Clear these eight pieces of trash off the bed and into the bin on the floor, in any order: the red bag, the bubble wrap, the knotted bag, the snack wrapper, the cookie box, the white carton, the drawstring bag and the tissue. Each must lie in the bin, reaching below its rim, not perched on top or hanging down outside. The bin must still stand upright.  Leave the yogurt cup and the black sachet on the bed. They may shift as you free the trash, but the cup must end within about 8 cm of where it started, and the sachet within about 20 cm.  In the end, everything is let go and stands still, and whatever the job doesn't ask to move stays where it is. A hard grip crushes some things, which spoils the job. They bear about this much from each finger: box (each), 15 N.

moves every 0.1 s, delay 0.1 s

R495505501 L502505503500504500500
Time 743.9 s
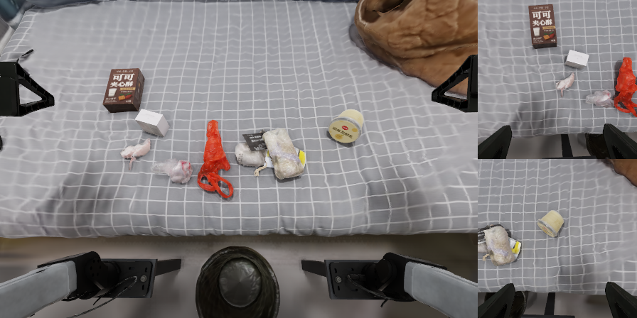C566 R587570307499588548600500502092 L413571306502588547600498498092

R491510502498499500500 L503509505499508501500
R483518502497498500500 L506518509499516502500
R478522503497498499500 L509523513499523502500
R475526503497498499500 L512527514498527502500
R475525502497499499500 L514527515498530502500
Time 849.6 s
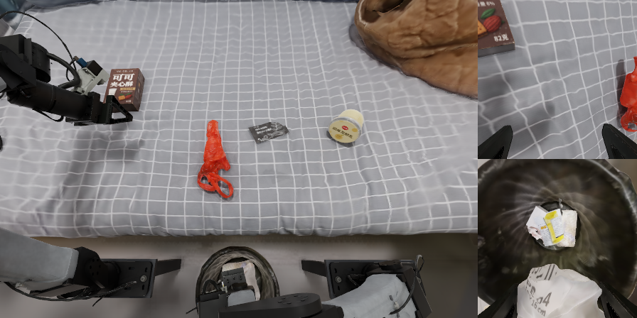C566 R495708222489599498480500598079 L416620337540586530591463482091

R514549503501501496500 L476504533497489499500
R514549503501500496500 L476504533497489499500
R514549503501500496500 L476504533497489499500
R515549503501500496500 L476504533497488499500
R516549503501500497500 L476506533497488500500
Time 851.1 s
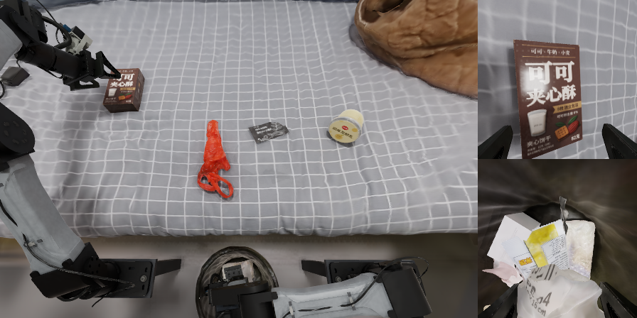C566 R492753221488599498481500598079 L399623369534586539592462504091

R524521505502500495500 L494506497497496500500
R521519505501500496500 L494506497497497500500
R520519505501500496500 L494506497497497500500
R522517505502500495500 L496506498498498500500
R523517506502500495500 L498504499
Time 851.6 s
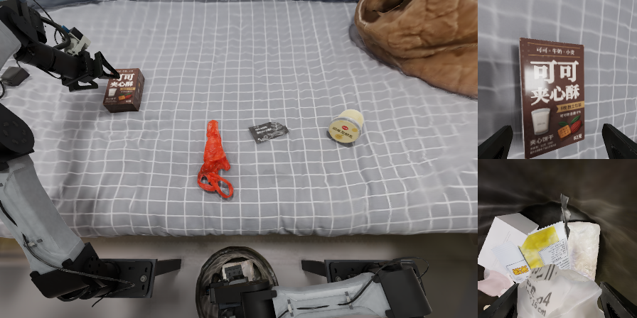C566 R493757221488599498481500598079 L397624369532587538592462507091

R523518506501500495500 L500502499
R523519506501500496500 L501502499
R523518506501500495500 L501502499
R524515506501500495500 L501502499
R522511505501500496500
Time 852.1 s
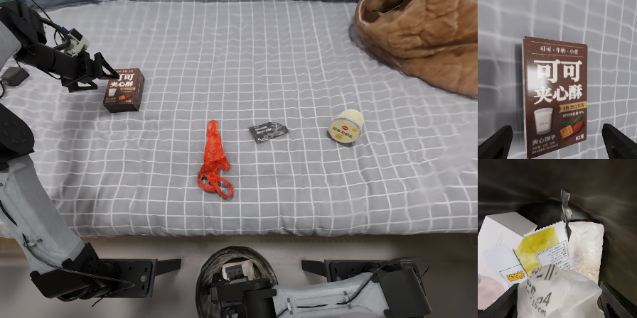C566 R493760221489599498481500598079 L397624369532587538592462508091

R521510505501500496500
R521510505501500496500 L501502499
R521510505501500496500 L501502499
R519508505501500496500
R513505504 L501502499
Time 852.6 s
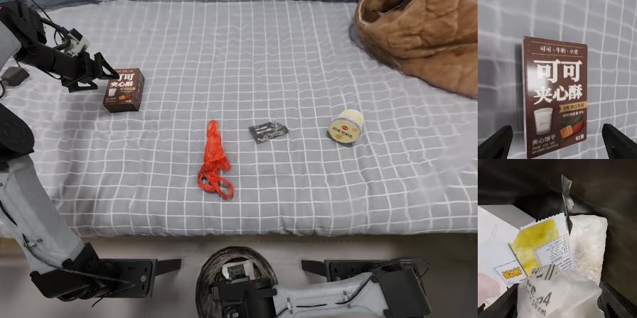C566 R497762222491600498481500598079 L397625369532587538592462508091

R507502503
R504501502
R504500502
R503500501
hold
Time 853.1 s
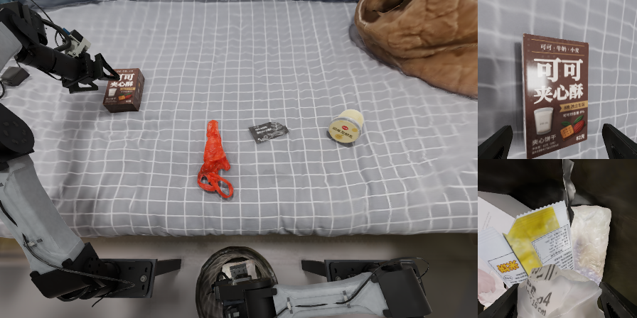C566 R499762222493600499481500598079 L397625368532587538592462508091

hold
hold
R499499500500500500514 L500504500499501500500
R499498500500500500514 L500508500
R499496500500500500508 L501517500497501500500
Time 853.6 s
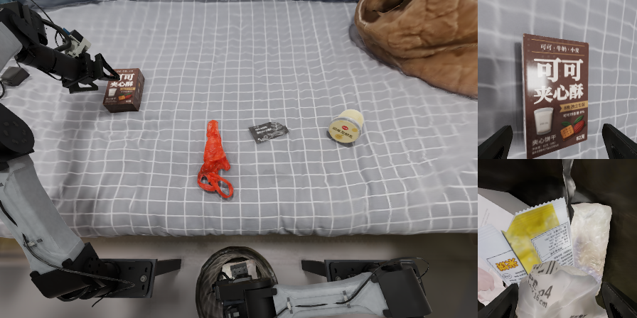C566 R499762222493600499481500598092 L397626368532587537592462508091

R499495500 L501523500496502500500
R497487499 L501524500495502500500
R492479499 L501521501496502501500
R485465498500500504500 L506512503498502501500
R472453495499500506500 L510504504499502502500
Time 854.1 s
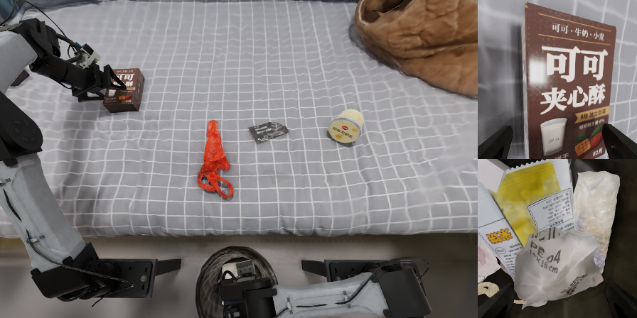C566 R508760224499600500481500598092 L398636367534589531592461511091

R466445494499500507500 L512501505499502502500
R466444494499500508500 L516503505498503501500
R472446494499500507500 L515504505
R479448495499500505500 L511503506
R481449494499500505500 L507504505
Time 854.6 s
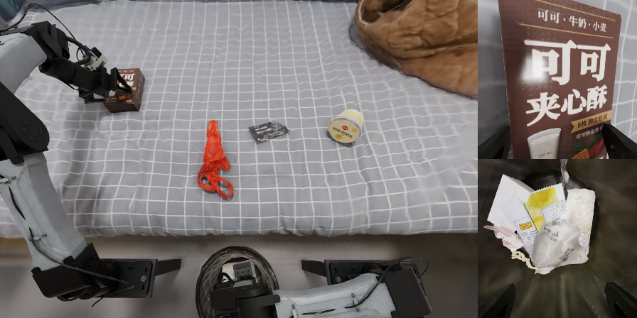C566 R504740223497600500481499598092 L401638368534590528592462509091

R480448493499500505500 L507506505498501501500
R480448493499501505500 L507509503
R480447492499500505500 L506511503
R483447492499500505500 L507513503
R484448492499500505500 L507516503
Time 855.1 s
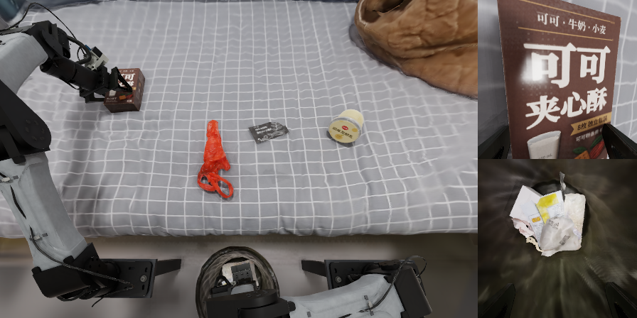C566 R502724223496600500480499598092 L401638368534590528592462509091

R484448493499501504500 L508518502
R485448493499501504500 L508520501
R485447494499501505500 L509522498495501501500
R486447494499500505500 L510524497494501501500
R488448495499502505500 L511525497494501502500
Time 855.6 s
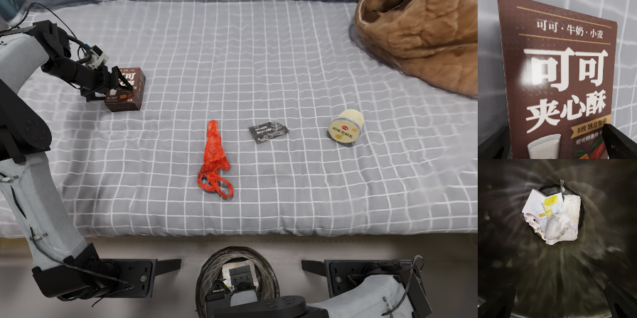C566 R502704222496600500481499598092 L401638370535589530592461508091

R489448496499503505500 L512526497494501503500
R491448497499506505500 L513526497493501506500
R492449498499508506500 L513526496492501509500
R493449499499510506500 L515525495491501514500
R494449501499512505500 L517524495490502519500
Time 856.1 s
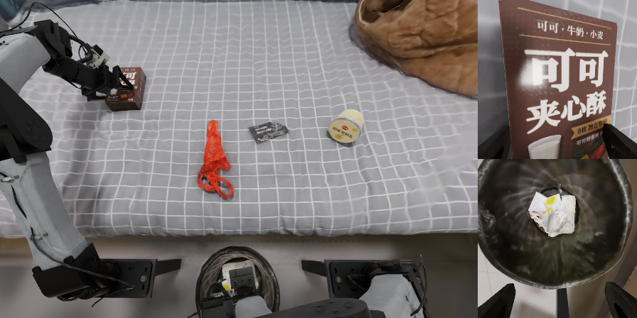C566 R502687222496600501487499599092 L402638370533589531593463508091

R495449502500512505500 L520522494490501525500
R495450503500513506500 L521521493492500529500
R496450504500513506500 L522522492492500531500
R497451505499513506500 L520523489492499531500
R498451505499513506500 L519525488492499530500
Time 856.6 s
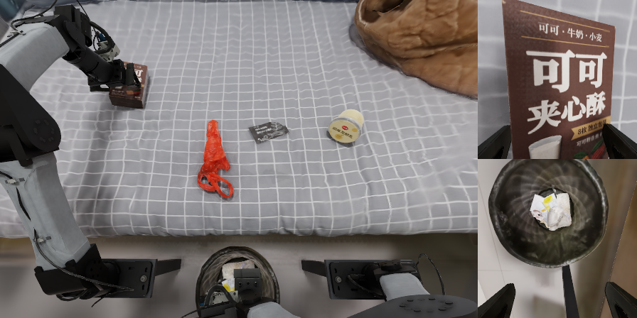C566 R504669224495600502500498600092 L407634373501595532600496508091

R499451505499513506500 L519525487492499529500
R499452507500513505500 L519526487492499528500
R498452508500514505500 L520527486492499528500
R496451510500514506500 L520526486493499527500
R492448510499514509500 L520523486493499526500
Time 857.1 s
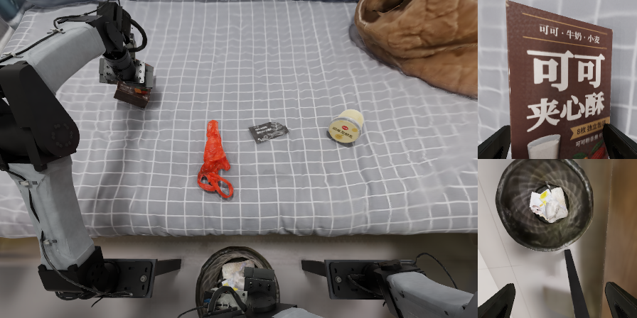C566 R510652226497600504514496599092 L414631373462586534592537509091

R492448512499514510500 L520520487493499525500
R495449514500514509500 L519516488494500526500
R498452517500514508500 L519513491495500525500
R500454519500514508500 L519510492495500525500
R504457522500513509500 L519507495497501525500
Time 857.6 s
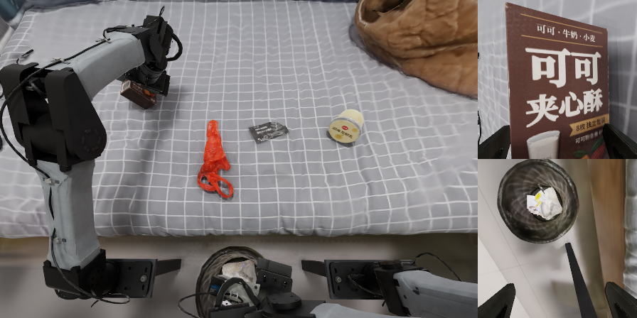C566 R514637231497600505528496596092 L420631372437571532576565506092

R507459524500513509500 L518503497499501525500
R510464527500512508500 L515497498500501517500
R512468529501512507500 L512490500502502509500
R515473530501511507500 L510483502504502503500
R518476531501510507500 L508475502504502502500
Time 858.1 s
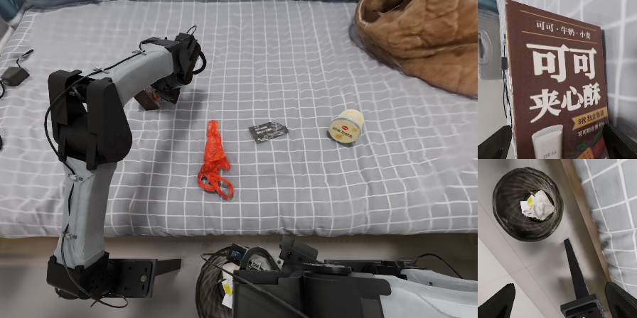C566 R522626242494600506545497589092 L425632370425558532561579501092

R521481532501509506500 L507472502504501498500
R525488531501508504500 L507468502505501493500
R527493530500507502500 L505467504506500485500
R528494529500507502500 L504465506507499479500
R527494528500506503500 L503466506507498474500
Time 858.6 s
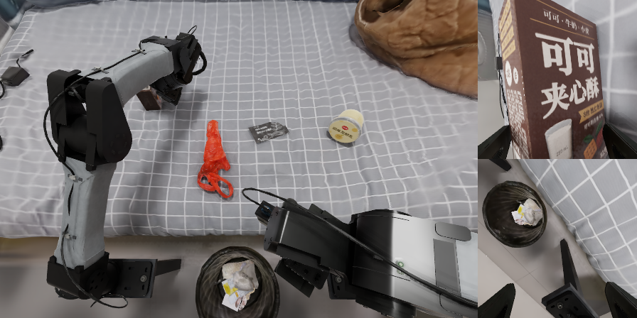C566 R532621257493599509560497580092 L427632369430565531568574498092

R524495524500504503500 L501469507508497474500
R517496516500501503500 L501470506508497478500
R514496512499500502500 L503472506508497478495
R512496510499501502500 L505475506507497477495
R508496507 L504475505507498481495
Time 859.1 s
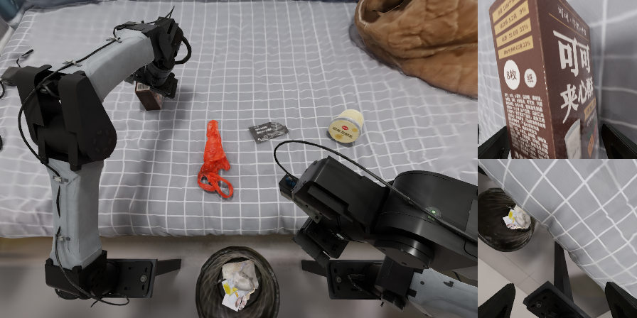C566 R541620266494599510567497575092 L426633369449582527585552501087

R503496503500499503500 L503477505507497479495
R500496499500498504500 L503478505507497476495
R499496499500499504500 L503478504506498480495
R499497498500499503500 L503481502505498481495
R499497498 L505483502504499481495
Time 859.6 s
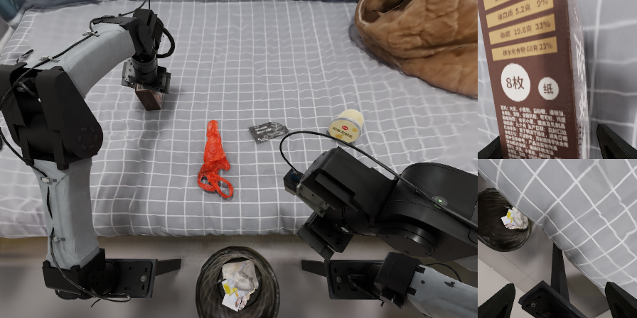C566 R541620267492599510566497575092 L425635370471592526596529505077

R500498499 L506483502504499481495
L504482503504498479495
L504482503504498478495
L505481503505499480495
L506480503505499486495
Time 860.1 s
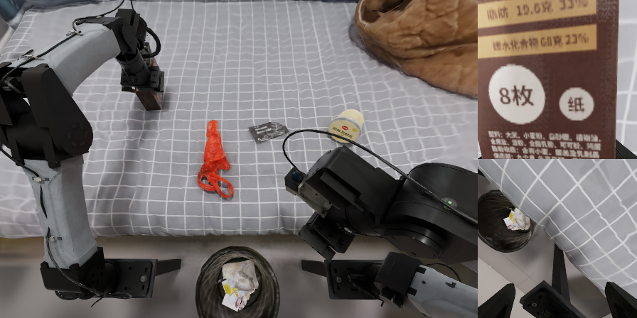C566 R541619267491599510566499575092 L425638370491597524599507507069

L506477502505500492495
L504476502505500496495
L502476502505499498495
L500475503505499499495
L499475503505499499495
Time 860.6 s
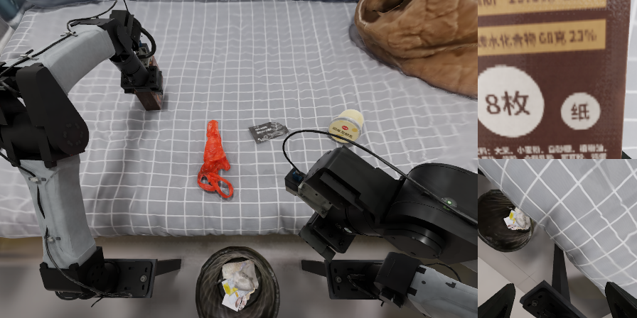C566 R541619266491599510566499575092 L426638370497597525600501507059

L499477503505499499500
L499483502503499499500
L500492501
hold
L500502501
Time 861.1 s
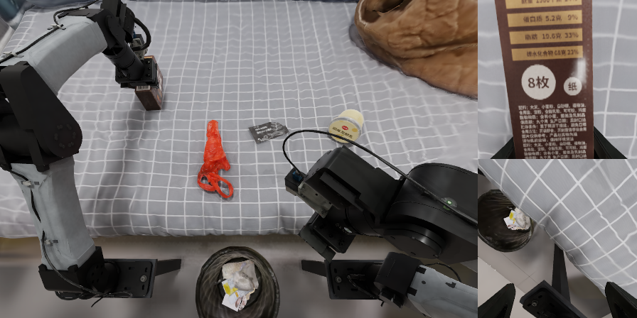C566 R541619266491599510566499575092 L426632370497596528600500508057

L500501502
L500501502
L500501502
L500502502
L500503501
L500504500
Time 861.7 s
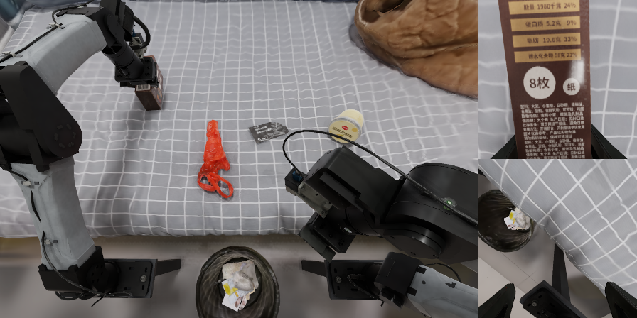C566 R541619266491599510566499575092 L426631371498596529600500508057

L500505500
L500506500
L500506499
L500505499
L500506499
L500506499
L500505499
L500503499
hold
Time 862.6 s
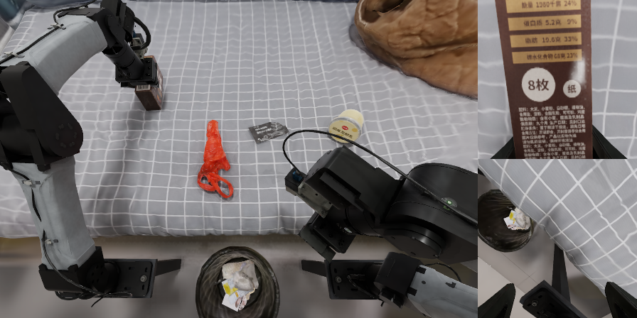C566 R541619266491599510566499575092 L426632371498596529600500508057

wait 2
L500501500500500500495
L500502500500500500495
L500502500500500500495
L500503499500500500495
L500503499500500500495
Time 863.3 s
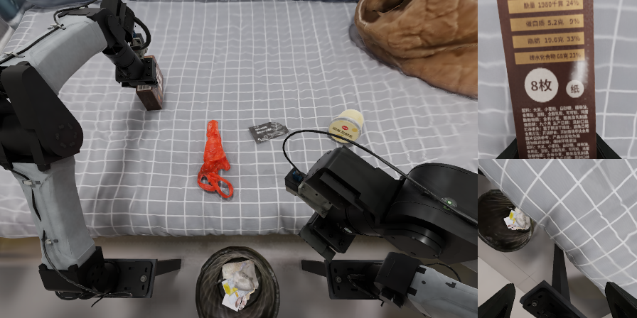C566 R541619266491599510566499575092 L426631371498596529600500508050

L500504498499500501495
L500504497499500501495
L500504498
L500504497499500500508
L500504497
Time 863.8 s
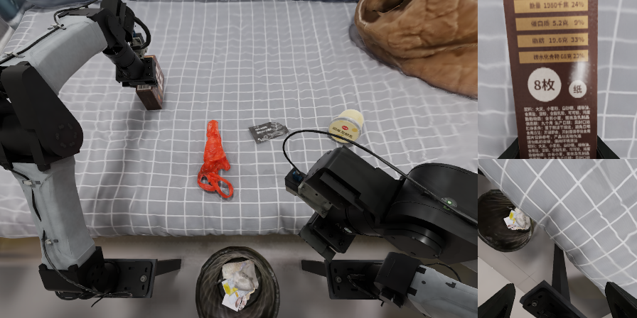C566 R541619266491599510566499575092 L426631371498596529600500508049

L500497495499503500500
L500489493499505500500
L500476488499510501500
L501463483499514501500
L503453477501517500500
L506445476506518499500
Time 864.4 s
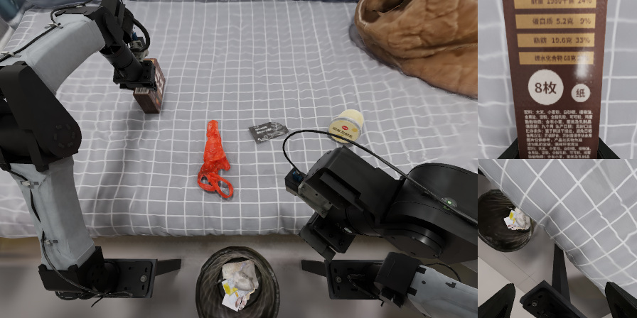C566 R541619266491599510566499575092 L426630366499598522600501499049

L509444470508518499500
L510449465507518499500
L512458463506518499500
L514466462505519499500
L515470461505519499500
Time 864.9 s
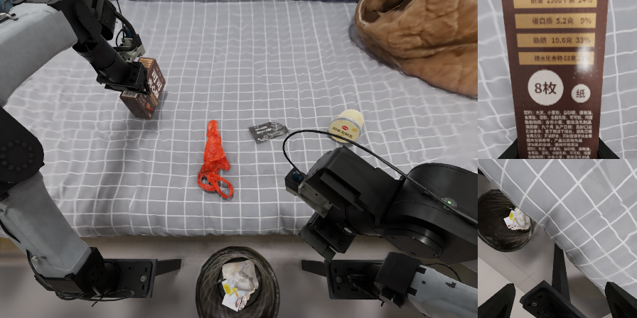C566 R541619266491599510566499575092 L428619351505597523598500480049

L516472460506519499500
L517473460506519499500
L519476459506520499500
L519479459506520498500
L519482458506520498500
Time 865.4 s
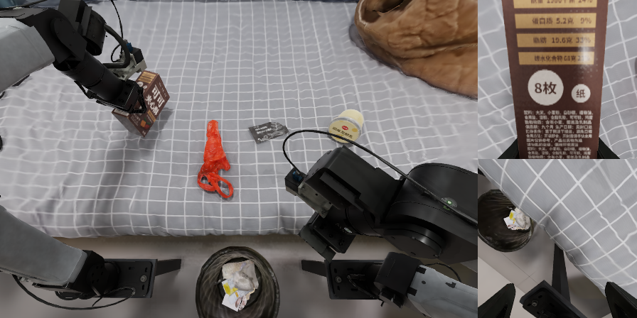C566 R541619266491599510566499575092 L432615333510597521592499462049

L519483459505520498500
L519484459505520498500
L519485459505520498500
L518486457505519499500
L518486456504519499500
